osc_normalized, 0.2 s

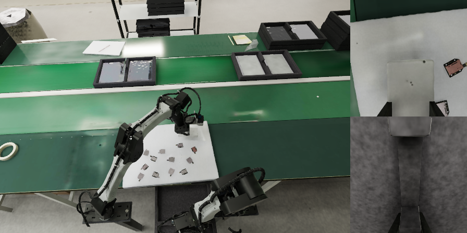R -47 -119 -69, 1 -2 -100, 100 0 1, 18. L 360 -104 80, -8 -40 -91, -99 9 5, 39. Camera -149 -43 958, 57 0 -82, -4 -100 -3

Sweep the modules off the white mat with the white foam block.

[0.000, 0.000, 0.000, 0.000, 0.000, 0.000, 1.00, 0.000, 0.000, 0.000, -0.003, 0.005, 0.002, 1.00]
